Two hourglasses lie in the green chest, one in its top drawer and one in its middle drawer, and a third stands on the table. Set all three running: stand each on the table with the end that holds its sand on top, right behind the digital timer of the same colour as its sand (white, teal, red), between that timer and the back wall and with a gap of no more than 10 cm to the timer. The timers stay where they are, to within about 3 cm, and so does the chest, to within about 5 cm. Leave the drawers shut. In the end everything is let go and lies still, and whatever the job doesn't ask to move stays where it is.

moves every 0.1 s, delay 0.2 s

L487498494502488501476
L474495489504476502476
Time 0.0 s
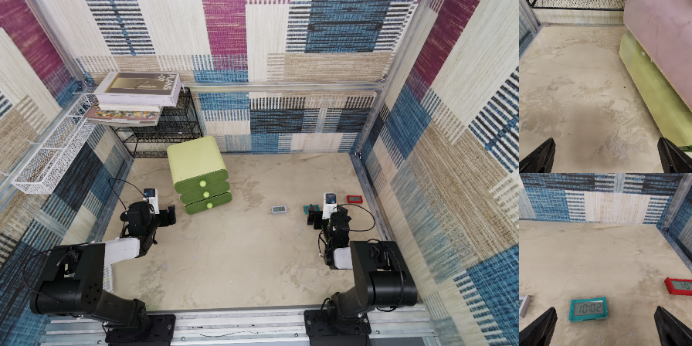C551 R561702377502532595600493501094 L403707375490553584599502510088

L471497474506466502488
L471495463508460502500
L473497455509456503500
L472499453510453504500
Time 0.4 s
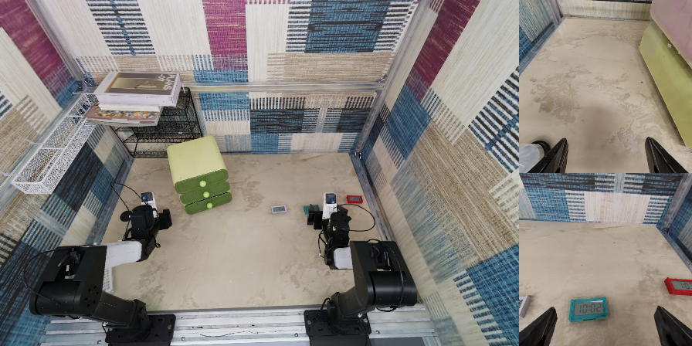C551 R561702377502532595600493501094 L398710366467552579593505535071

L472502455509452505500
L471506455507452506500
L471507465505454507500
L474501478506457508500
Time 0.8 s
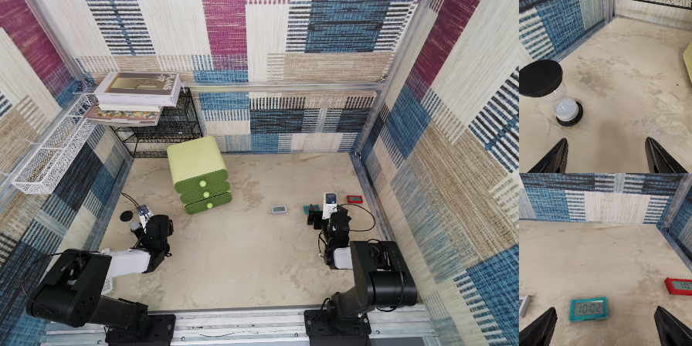C551 R561702377502532595600493501094 L395711356441547566576505565071

L478494491507463508500
L481493496506468508500
L484494496504475508500
L486496497502480508500
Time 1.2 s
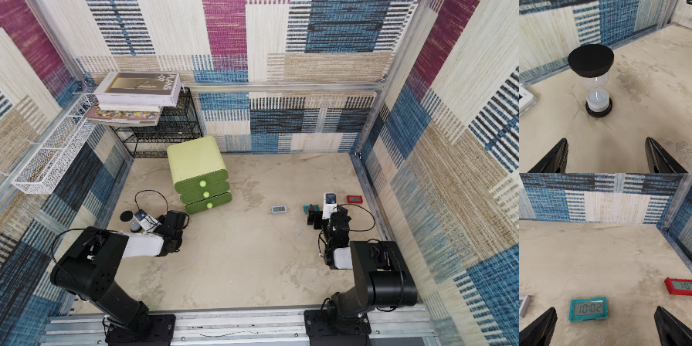C551 R561702377502532595600493501094 L391712357420542543547502588071

L488496494500486507500
L489496494499490507500
L490495492498494506500
L492495493497496506500
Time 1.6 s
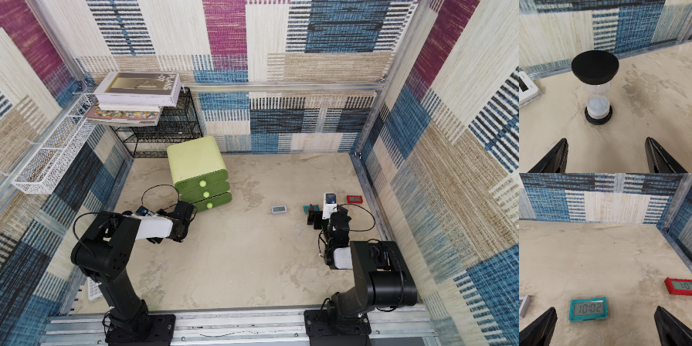C551 R561702377502532595600493501094 L390712359414539532534498594071

L493495494497497506500
L493495495497497506500
L494495496497497506500
L494495496497498506500
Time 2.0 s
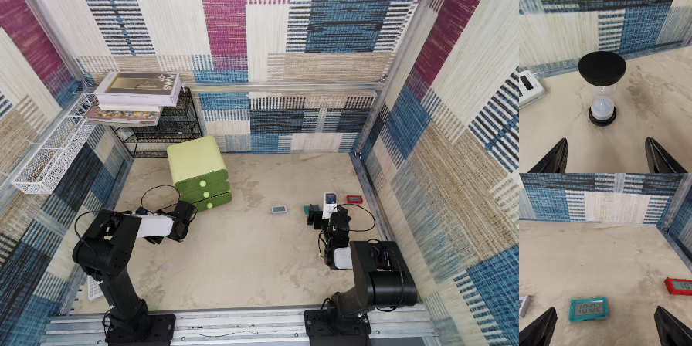C551 R561702377502532595600493501094 L389712359413539531532498595071

L495496496497498505500
L496497496498499504500
L498499498
L499500499
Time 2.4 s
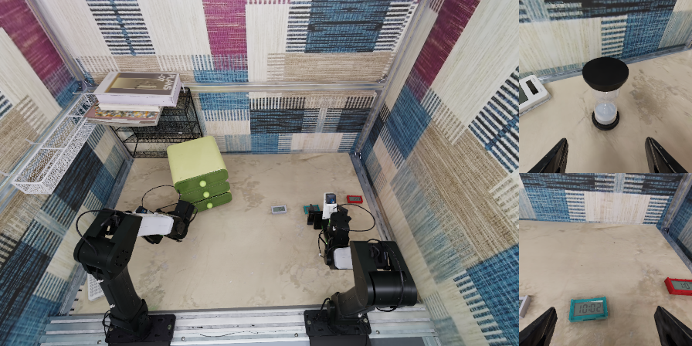C551 R561702377502532595600493501094 L388711358411536528531501595071

hold
hold
hold
R499501499499504500460 L500502508502502498500
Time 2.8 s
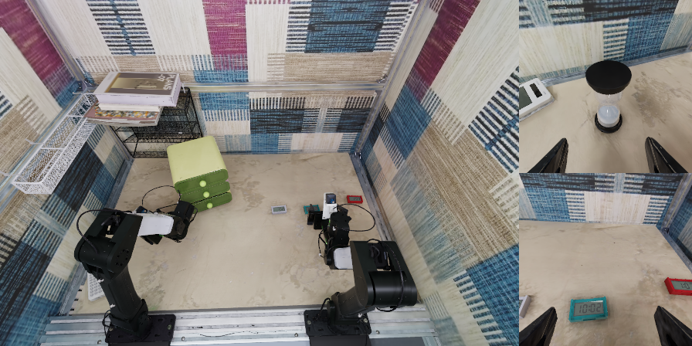C551 R561702377502532595600493501094 L388711358410534528531502595071

R497502498498507500460 L500503517504503498500
R476501498498505500475 L493508519504504498500
R456499499499502501495 L487514518503504498500
R437494500500498502500 L479520513500503499500
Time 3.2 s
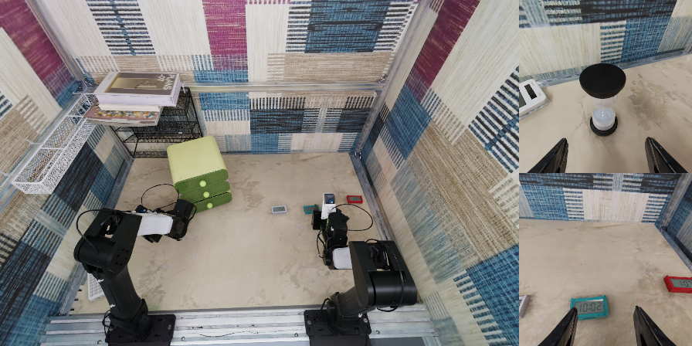C551 R559703377504534594600492499053 L387711361411533530531498595071

R430491502501497502500 L475522512499503498500
R428492503501497502500 L477519511499503498500
R427496502499497501500 L479516509500503497500
R428497502499497501500 L486511509501503497500
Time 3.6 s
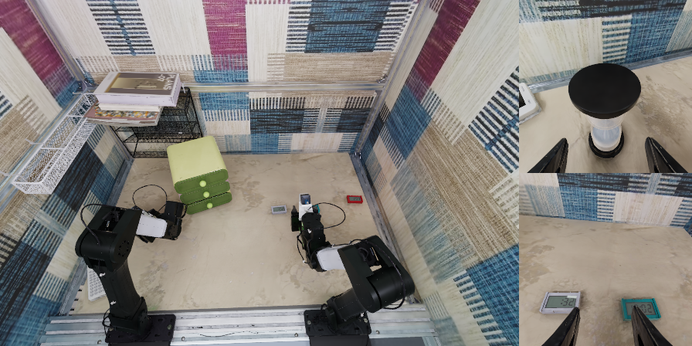C551 R532701376492533594599493511051 L377717361409533526529503596071

R427496502499497501500 L492509508501503497500
R427497501499497501500 L498506507501504497500
R426499501498496500500 L502505506501504497500
R425499500498496500500 L503504505501503497500
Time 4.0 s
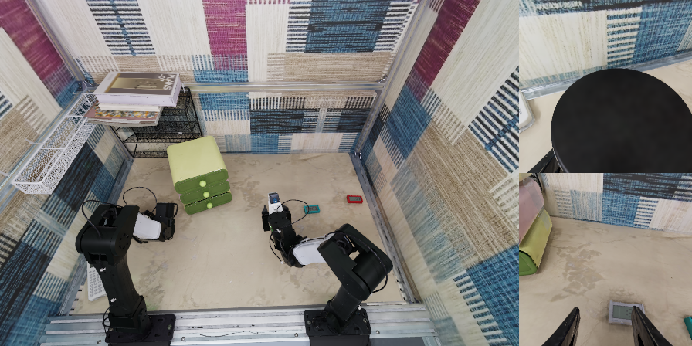C551 R504699375482533593597494522051 L372720362409533525528504596071

R424499500498496500500 L503504504501503497500
R425499499498495500500 L503504504501503497500
R426499500499495500500 L503504504501503497500
R437498500499496500500 L503504503501503498500
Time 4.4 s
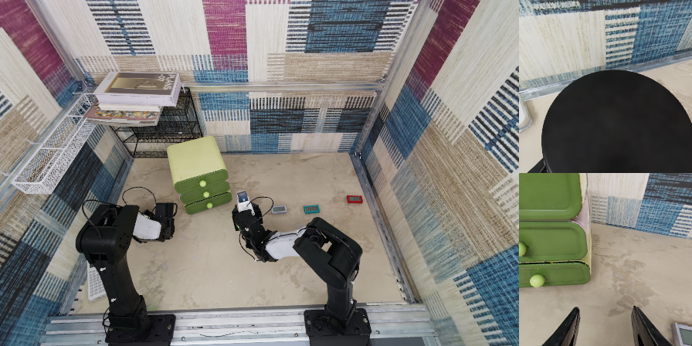C551 R473697375471533590595495532051 L372720362410534526529503596071

R446498500499497501500 L502503501
R464499500 L501502501
R476500501500500501500
R489503501
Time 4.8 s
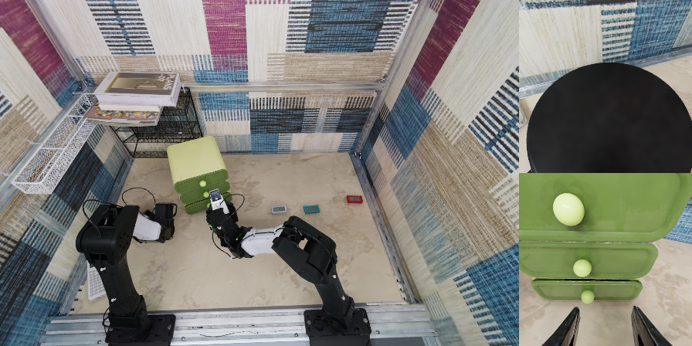C551 R456695375466532588593497537051 L373721363411535528531502595071

R495504500
R497502500
R497500500
R497500500
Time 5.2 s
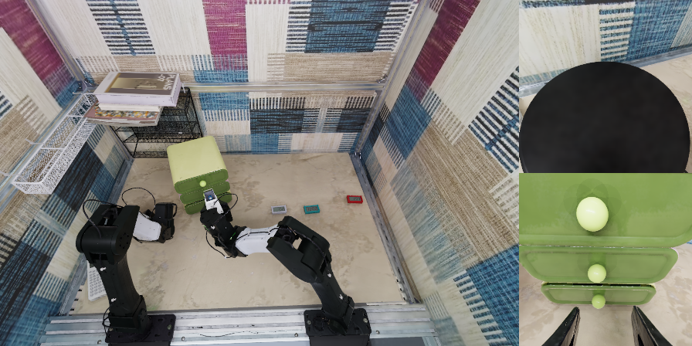C551 R454696375465532588593497537051 L373721363411535529531501595071

R497500500
R497500500
R498501499
hold
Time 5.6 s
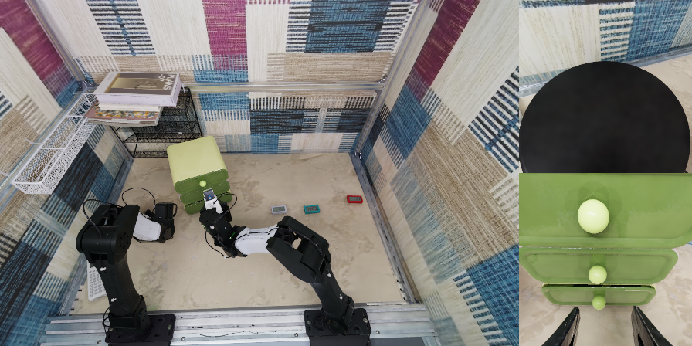C551 R453696375466531589593497537051 L373721363411535529531501595071

hold
hold
hold
R496503506499499498500 L500500499499499500460
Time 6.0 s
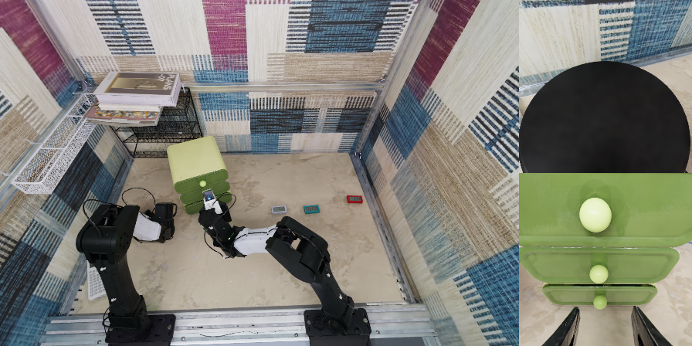C551 R453696375466532589593497536051 L373721363411535529531501595071

R491507511498498497500 L500500499499499500460
R485507523499499498500 L500500499499499500460
R483508532 L500499501500500500466
R487507531500499500500 L500499500500500500467
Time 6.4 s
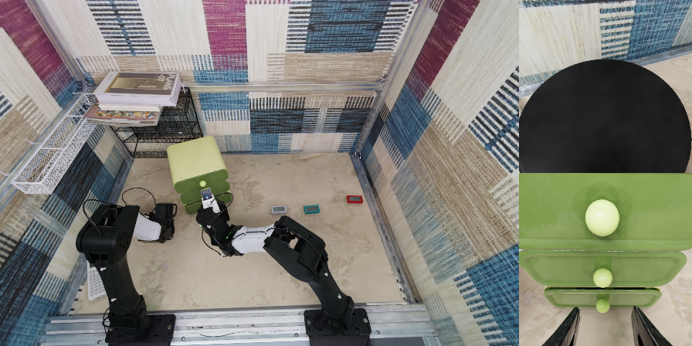C551 R449697378466532589593497536051 L373721363411535528531502595035

R493505525 L500499500500500500467
R497503512
R498501506
R498500501
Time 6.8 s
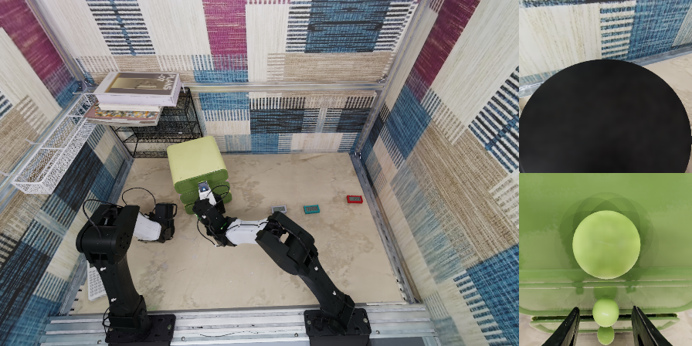C551 R447698386468532589594499534051 L373721363411535528531502595035

hold
hold
hold
hold
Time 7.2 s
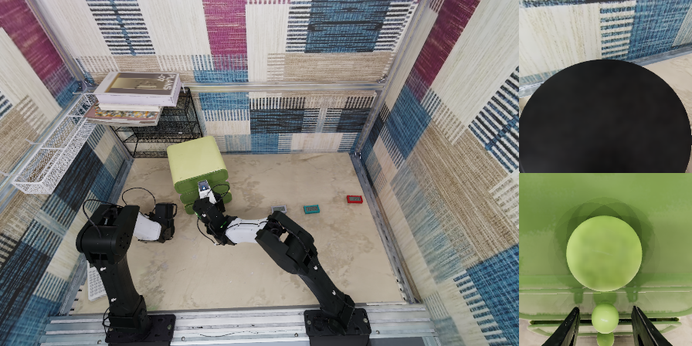C551 R446698386467532589593498536051 L373721363411535528531502595035

hold
R503497495501501501500 L500498493495499499490
R507494490501503502500 L501496486490499498490
R512495477501503501500 L504486483490499494490
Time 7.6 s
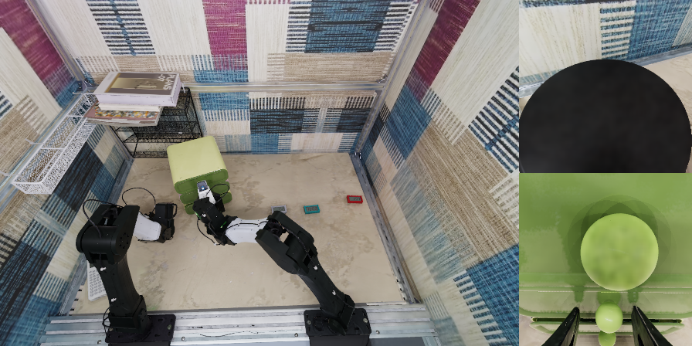C551 R446699386466532588593497537051 L373721362411536527531504595035

R516492466501502501500 L508477483493499491490
R512483466502501503500 L516475485496498484490
R507471475503501507500 L521479484497497479490
R504469490504502509500 L532491477494497472490
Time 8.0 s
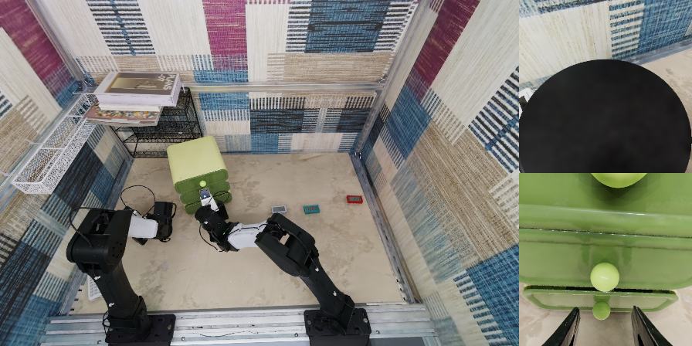C551 R450704376467538587592491539051 L374714357414546522529509595035

R506474497503503508500 L540500469491497467490
R505480499503504507500 L548503464489497462490
R505482499502504506500 L553502462489496459490
R505482499502503506500 L556500462489496457490
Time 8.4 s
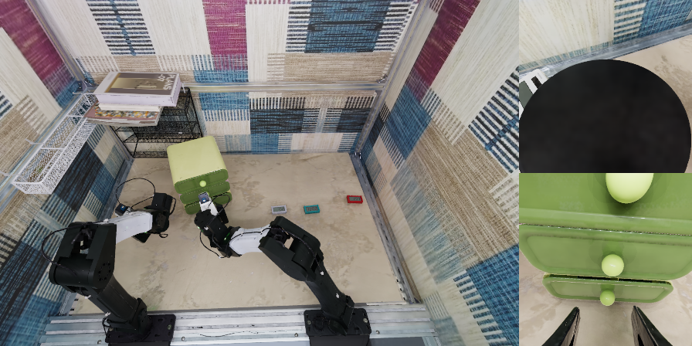C551 R450702375466536587592493539051 L385711351431571517530505595035

R504482498502503506500 L558499461488496456490
R503483499502502506500 L559498461488497455490
R501486499502502505500 L560497462488497454490
R500493499 L560495464489498454490
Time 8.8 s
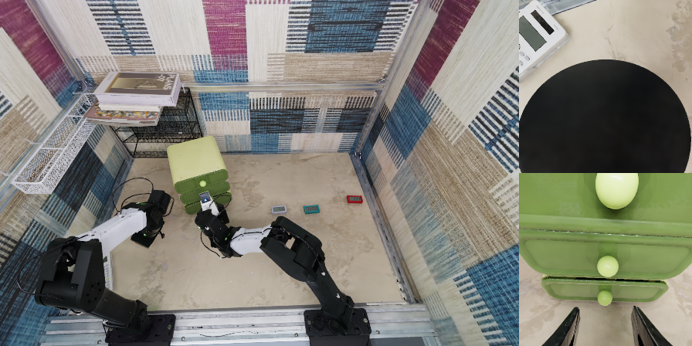C551 R451698375466533588593496537051 L400710341465593508528503596035

L559493466490497454490
R500504499 L555493474494498456490
R500503499 L552494479496499458490
R500503500 L542509480497499466490
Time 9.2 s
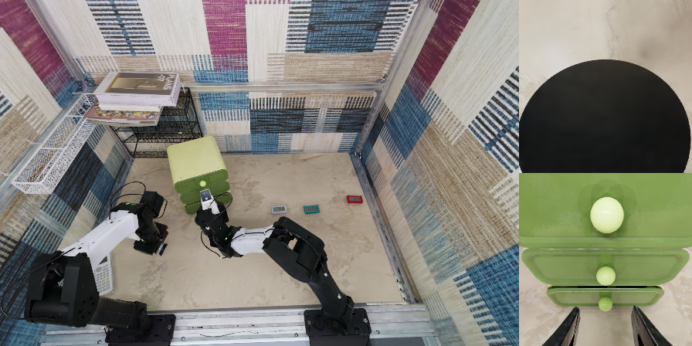C551 R451696375467532589593498536051 L413709333500600500525500597035

R500502500 L534521480496500472490
R500503500 L524530483496500481490
R500502500 L516531489497500487490
R500502500 L511526494498501491490
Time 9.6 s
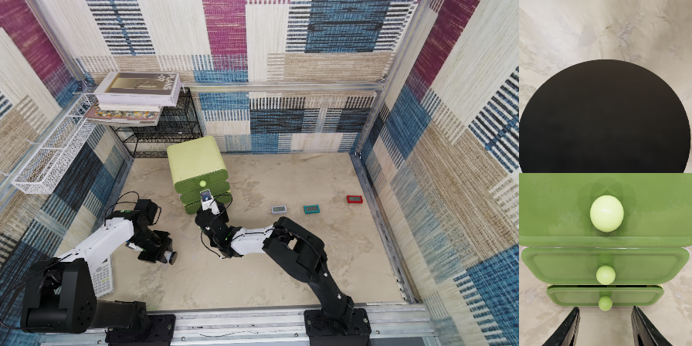C551 R451696375467532589593498536051 L422714325526596494522500598035

R500502500 L508520497499500494490
R500502500 L507510501501500495490
R500502500 L506505502502500495490
R500502500 L506502501501500496490
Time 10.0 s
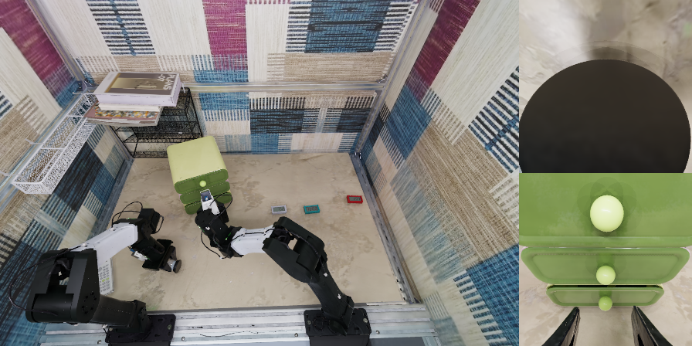C551 R451696375467532589593498536051 L423721323530595491522503597035

R500502500 L506502499500500496490
L506502498500500496490
L506501498500500496490
L505501498499500497490
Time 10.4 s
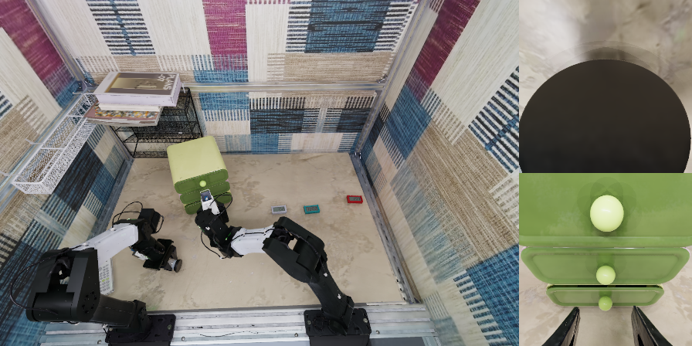C551 R451696375467532589593498536051 L423721324530595492522502597035

L503500499
hold
hold
hold
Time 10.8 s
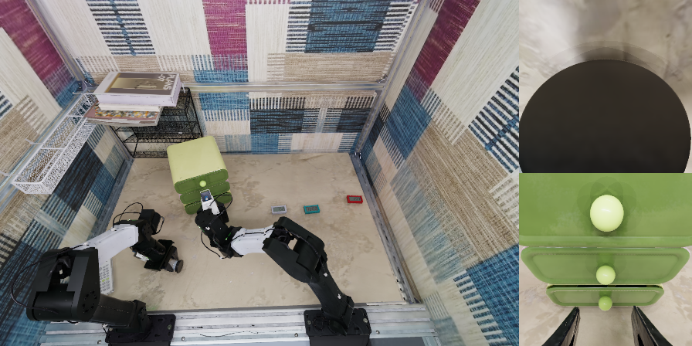C551 R451697375467532589593498536051 L424722323533594491522502598035

hold
hold
R496504505499499498500 L500500500500501500537
R493507510499497497500 L500500500500501500537
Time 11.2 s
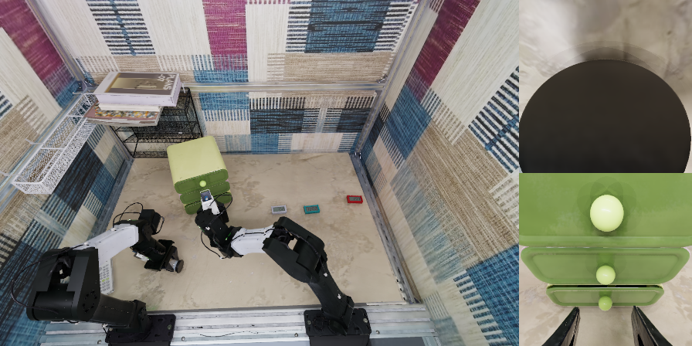C551 R451697375467532589593498536051 L424722323533594491522502598035

R489506524499498498500 L500500495498501500531
R485506535500499499500 L499499491496501500500
R489505535 L498492488495502500500
R493505527500501498500 L496485486494502500500
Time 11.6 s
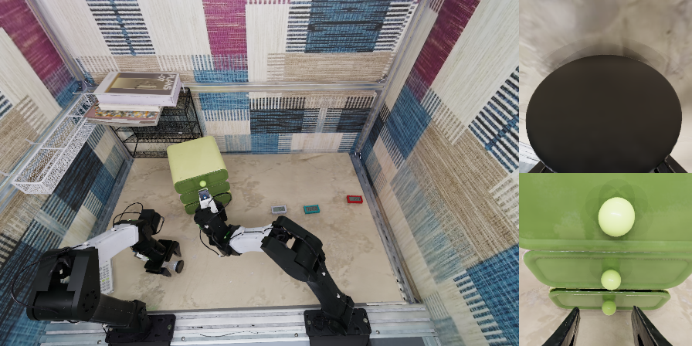C551 R448697379465531588593498537051 L425722323533594491523502597070

R495506513 L492472487494504500500
R494505506 L489461490496506500500
R496506502 L485446503506514501500
R496506502 L482438511513522502500
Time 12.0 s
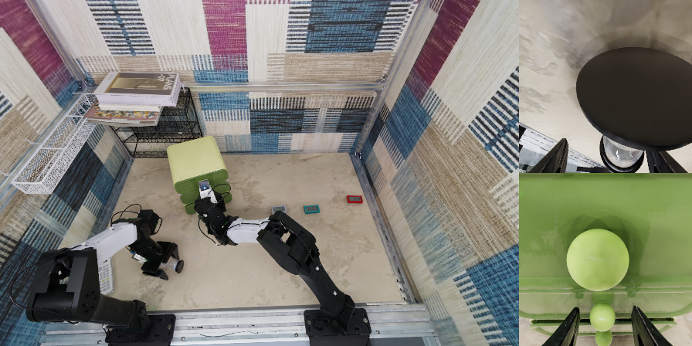C551 R447697386467531589594498535051 L423714321534593485527505596070

R496505502 L485435519523535504500
R496505502 L488438522530546506500
R497504502 L493449519533553508500
R498503501 L495458519535557509500
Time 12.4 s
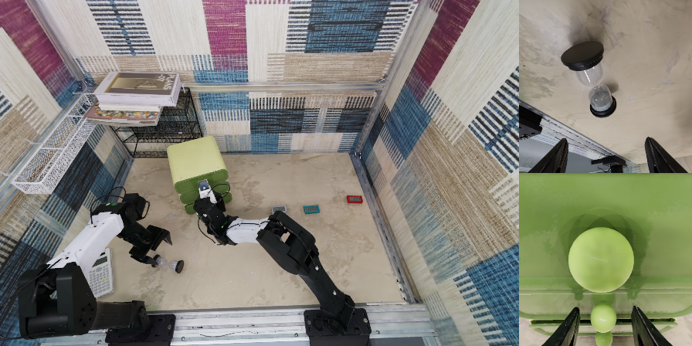C551 R447698386467531589593497536051 L419695330530595501555482581070

L496466519536559510500
L498469521537560510500
L498470524540560510500
L499468527542561509500
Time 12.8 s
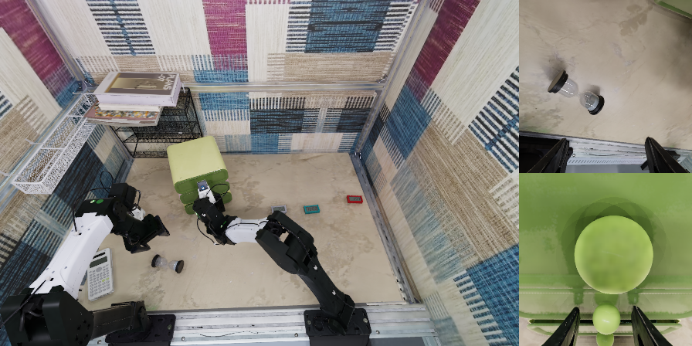C551 R446698386467532589593497536051 L418687333528595515589469532070

L499467527543560509500
L500466527544559508500
L499467526542554508500
L498468526540550507500
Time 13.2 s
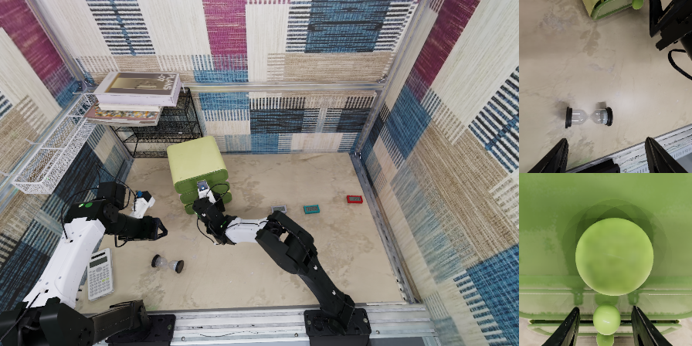C551 R446698386467532589593497536051 L417682336534590527593471478070

L497471525535541506500
L497475524529534505500
L498480519522524503500
L499482516517517502500
